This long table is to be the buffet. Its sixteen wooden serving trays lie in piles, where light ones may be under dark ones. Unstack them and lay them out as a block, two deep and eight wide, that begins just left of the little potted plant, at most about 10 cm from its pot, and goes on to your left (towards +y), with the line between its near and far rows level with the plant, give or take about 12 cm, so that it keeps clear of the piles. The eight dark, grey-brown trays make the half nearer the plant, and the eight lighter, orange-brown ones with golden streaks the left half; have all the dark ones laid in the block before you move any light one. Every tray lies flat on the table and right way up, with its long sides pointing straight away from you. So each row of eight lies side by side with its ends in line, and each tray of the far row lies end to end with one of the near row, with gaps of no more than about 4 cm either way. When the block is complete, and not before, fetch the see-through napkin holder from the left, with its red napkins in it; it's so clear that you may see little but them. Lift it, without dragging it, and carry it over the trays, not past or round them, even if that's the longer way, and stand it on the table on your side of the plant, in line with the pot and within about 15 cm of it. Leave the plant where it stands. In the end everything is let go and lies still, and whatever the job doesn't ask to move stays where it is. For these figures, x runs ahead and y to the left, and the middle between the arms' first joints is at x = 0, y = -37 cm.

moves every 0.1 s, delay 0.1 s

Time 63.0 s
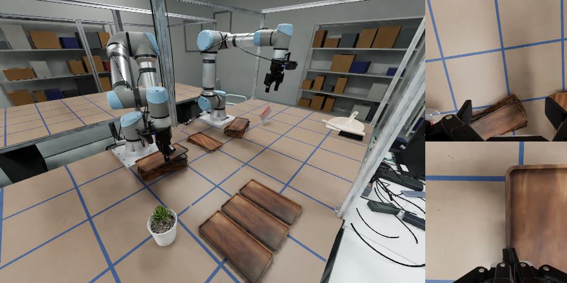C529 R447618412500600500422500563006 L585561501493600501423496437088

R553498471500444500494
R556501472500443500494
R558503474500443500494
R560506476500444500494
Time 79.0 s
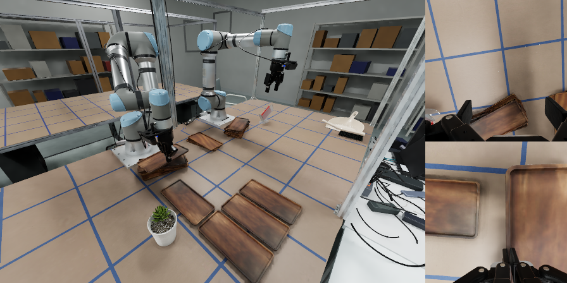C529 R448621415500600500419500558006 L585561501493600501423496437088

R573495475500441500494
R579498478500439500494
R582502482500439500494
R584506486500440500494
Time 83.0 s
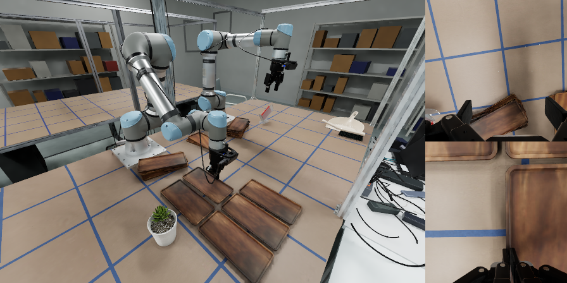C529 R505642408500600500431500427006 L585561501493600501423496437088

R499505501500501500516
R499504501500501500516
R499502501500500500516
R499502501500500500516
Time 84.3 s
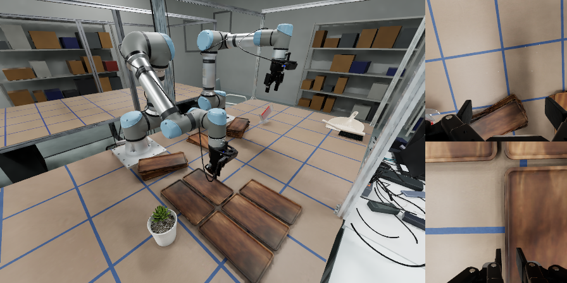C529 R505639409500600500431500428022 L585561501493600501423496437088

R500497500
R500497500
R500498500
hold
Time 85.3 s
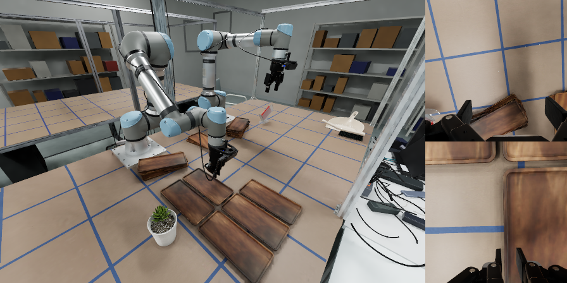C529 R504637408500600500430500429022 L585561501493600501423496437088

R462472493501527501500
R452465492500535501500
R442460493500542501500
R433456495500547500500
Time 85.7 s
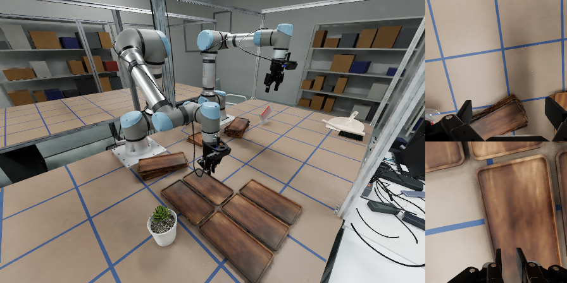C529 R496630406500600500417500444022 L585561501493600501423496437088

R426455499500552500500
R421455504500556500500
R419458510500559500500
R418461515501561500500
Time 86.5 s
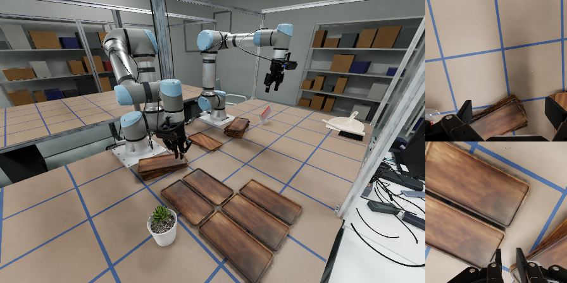C529 R460610408500600500406500534022 L585561501493600501423496437088

R439487532500555500500
R447492531500551500500
R455496529500545500500
R463498526501539500500
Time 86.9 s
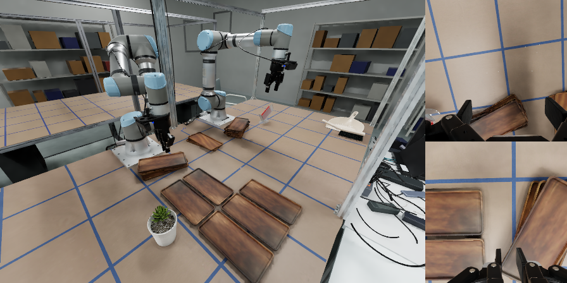C529 R444606415500600500432500573022 L585561501493600501423496437088

R471500522501531500500
R480501516501523500500
R487502511500514500500
R493502507500508500500
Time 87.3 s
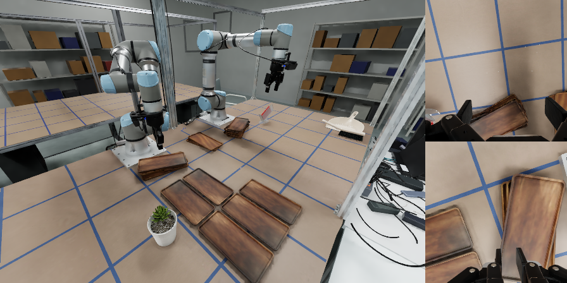C529 R437605420500600500454500589022 L585561501493600501423496437088

R496502504500504500500
R498502502
R499502501
R500502501
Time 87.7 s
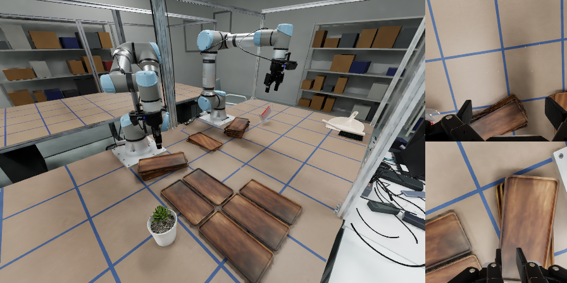C529 R435605422500600500459500591022 L585561501493600501423496437088

hold
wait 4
R499505499500501500500
R498511498500502500500
R497516497500503500500
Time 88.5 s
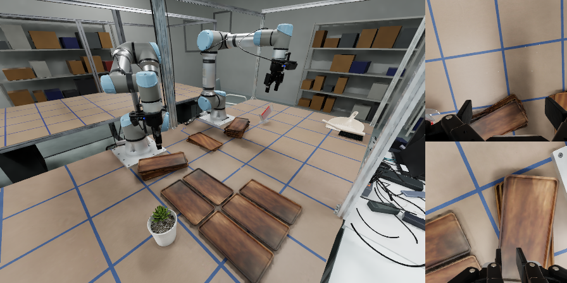C529 R435606422500600500459500591022 L585561501493600501423496437088

R497520497500504500500
R496521497500504500500
R496522497500504500500
R497523497500504500500
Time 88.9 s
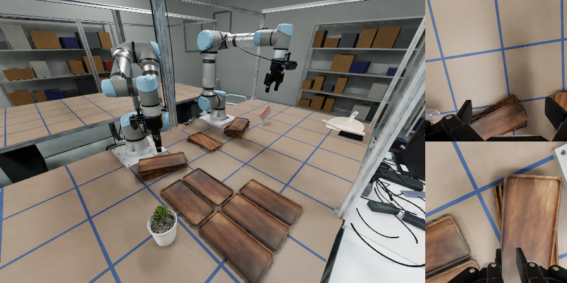C529 R435610421500600500462500592022 L585561501493600501423496437088

R497523497500504500500
R497523497500504500500
R497523498500503500500
R497523498500503500500
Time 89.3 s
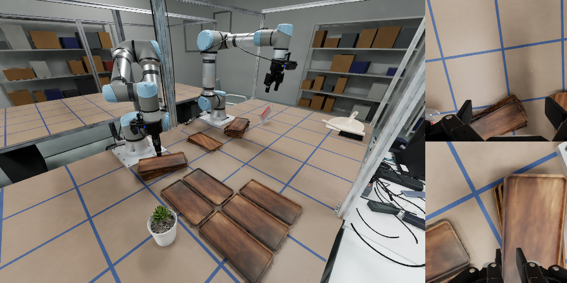C529 R434616420500600500465500594022 L585561501493600501423496437088

R498524498
R498524499
R498524499500502500500
R498523499
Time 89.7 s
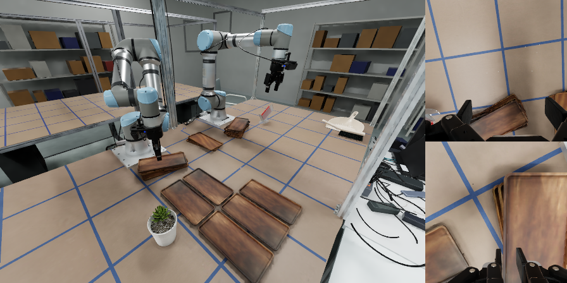C529 R434622420500600500466500594022 L585561501493600501423496437088

R499523499
R499517499
R499517499
R499516500
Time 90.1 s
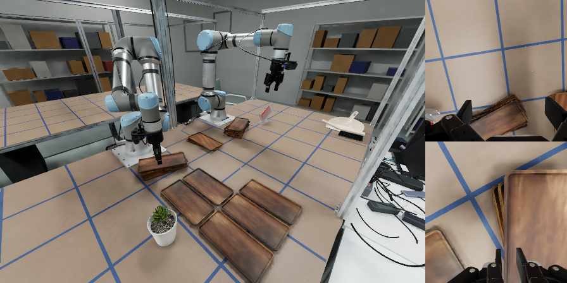C529 R433627420500600500467500594022 L585561501493600501423496437088

R499515500
R499514500
R500514500
R500511500
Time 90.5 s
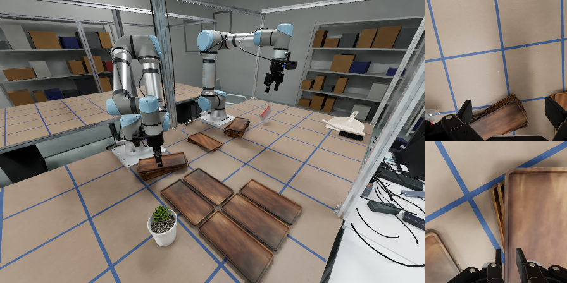C529 R433631420500600500467500594022 L585561501493600501423496437088

R500510500
R500509500
R500507500
R500506500
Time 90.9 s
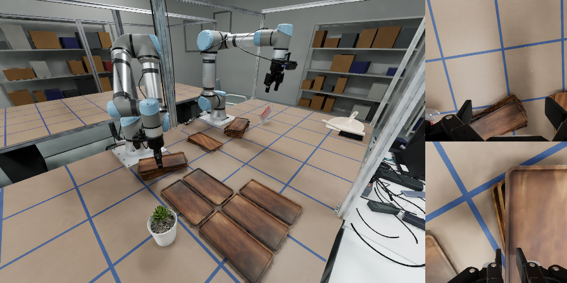C529 R433633420500600500467500595022 L585561501493600501423496437088

R500504500500501500478
R500502500500501500478
R500501500500501500478
R499501500
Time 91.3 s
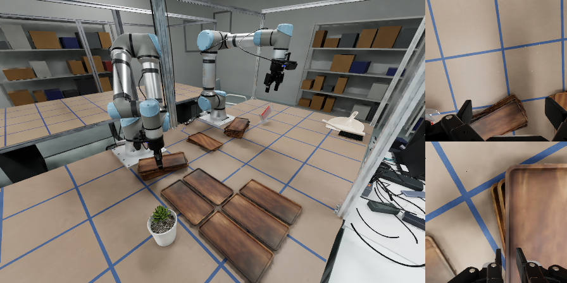C529 R433634420500600500468500595018 L585561501493600501423496437088

R499498500500500500486
R499496500500500500494
R499490500500500500494
R500485499500500500494
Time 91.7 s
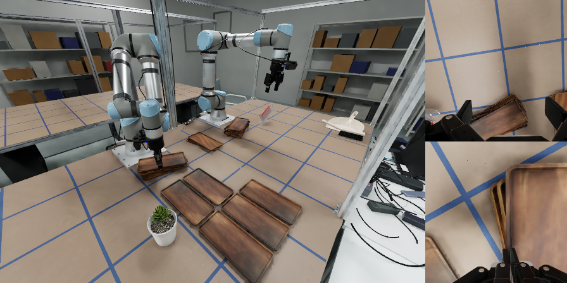C529 R433634420500600500468500595006 L585561501493600501423496437088

R500479498
R500482498
R500487499
R500492499
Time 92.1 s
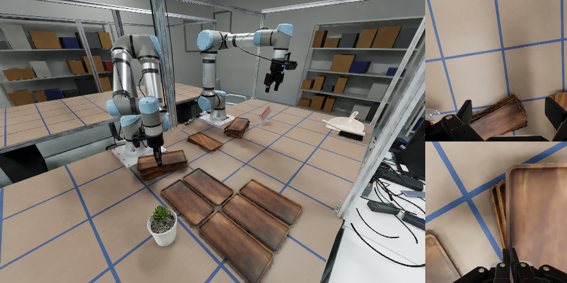C529 R433631420500600500468500595006 L585561501493600501423496437088

R500495499
R500497499
R500498499
R500498499
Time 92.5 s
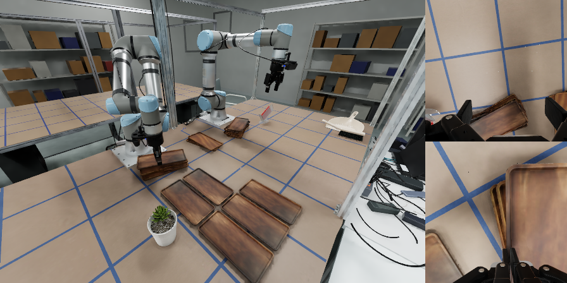C529 R433629420500600500468500595006 L585561501493600501423496437088

hold
hold
hold
hold
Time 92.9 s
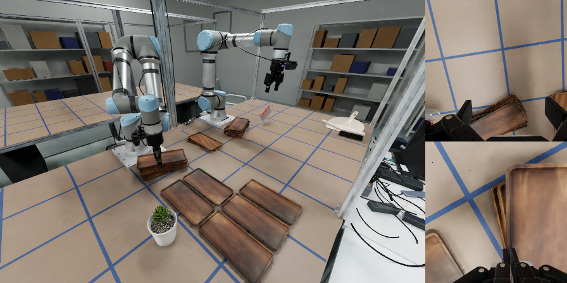C529 R433629420500600500468500595006 L585561501493600501423496437088

hold
R502500499500498500494
R508497496500493500494
R518494491500484500494
R530490486500474500494
R544487481500464500494
R559486478500454500494
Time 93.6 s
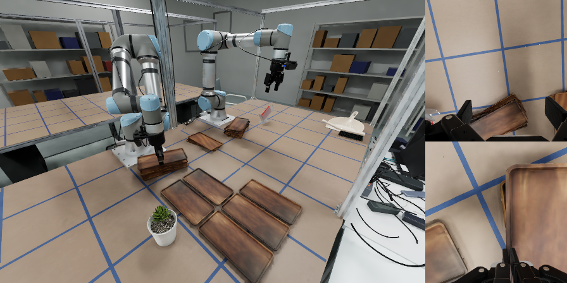C529 R437627418500600500457500590006 L585561501493600501423496437088

R574487477500445500494
R588489480500438500494
R602493485500432500494
R613498492500428500494
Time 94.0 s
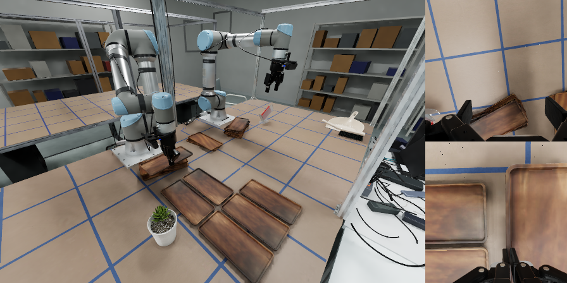C529 R453624413500600500423500564006 L585561501493600501423496437088

R622505502500426500494
R627511513500425500494
R599511514500443500494
R598515523500444500494
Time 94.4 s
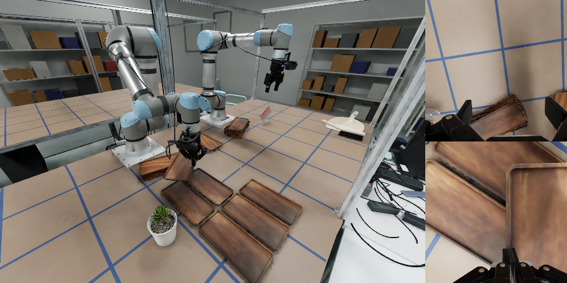C529 R481624412500600500400500509006 L585561501493600501423496437088

R596519531500446500494
R599523539500445500494
R596525544500446500494
R587526546500451500494
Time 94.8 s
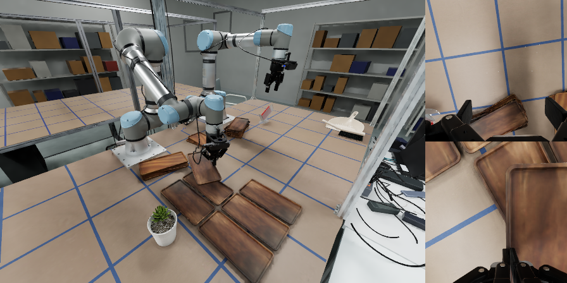C529 R505628418500600500407500463006 L585561501493600501423496437088

R572523542500459500494
R553519534500470500494
R534513523500480500494
R519508514500489500494
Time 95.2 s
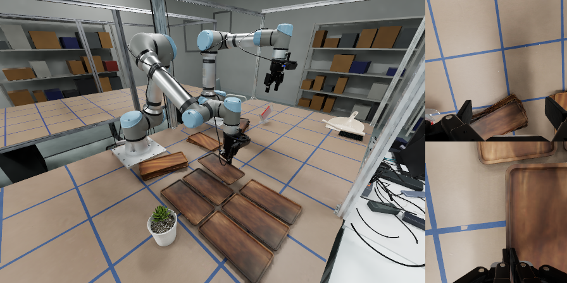C529 R523633428500600500426500433006 L585561501493600501423496437088

R510505507500494500494
R505503504
R502502502
R501501501
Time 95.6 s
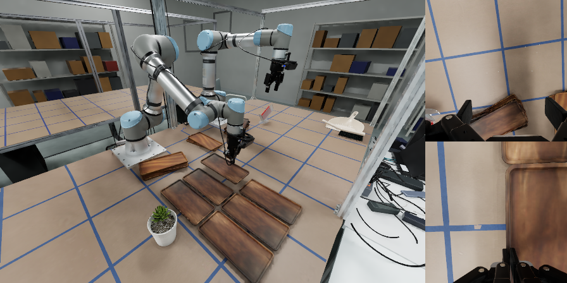C529 R526635431500600500431500428006 L585561501493600501423496437088

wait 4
R500505500
R500510500
R500515500
R499518500
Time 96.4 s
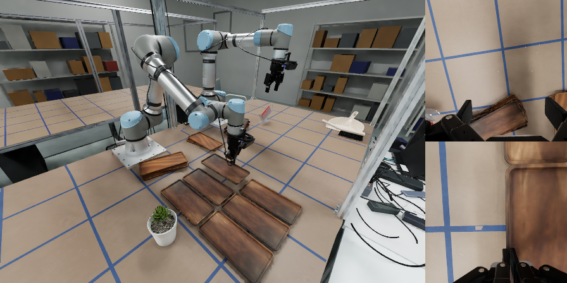C529 R527636431500600500431500427006 L585561501493600501423496437088

R498519501
R498519501
R499516501
R499514500
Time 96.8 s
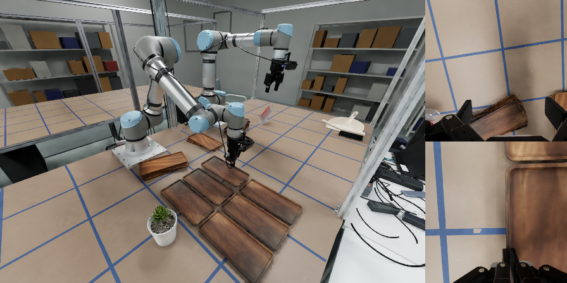C529 R527640431500600500431500428006 L585561501493600501423496437088

R499511500
R499508500
R499505500500500501516
R498504501500500501516
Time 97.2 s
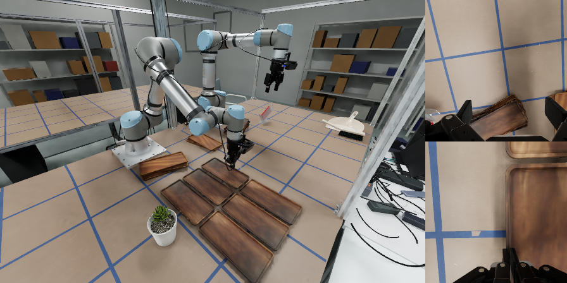C529 R527643431500600500431500428006 L585561501493600501423496437088

R498503501500500500516
R499502501500500500516
R499499501500500500512
R499497500
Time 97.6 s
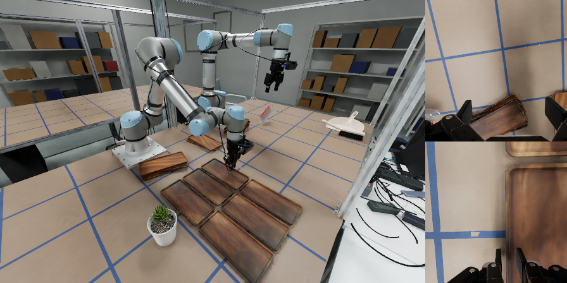C529 R526643431500600500431500427022 L585561501493600501423496437088

R499490500
R499485500
R500479500
R500475500
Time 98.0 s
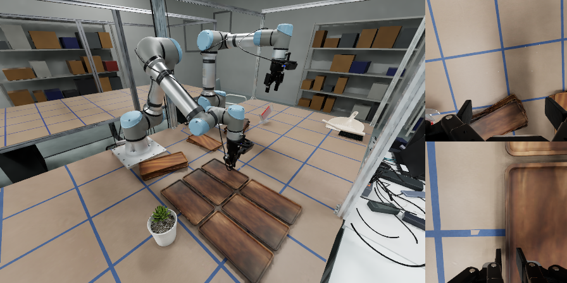C529 R526642431500600500431500427022 L585561501493600501423496437088

R500474500
R500479500
R500485500
R501490500
